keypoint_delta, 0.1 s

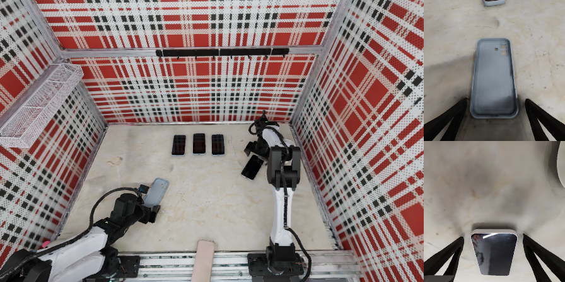R 237 865 594, 0 100 3, 84 2 -55, 96. L -282 864 350, 24 70 67, 94 -1 -34, 96. Camera 881, 0 77 64, 100 0 0

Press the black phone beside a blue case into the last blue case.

R500507498517503483481499506 L498505497483504503514502492
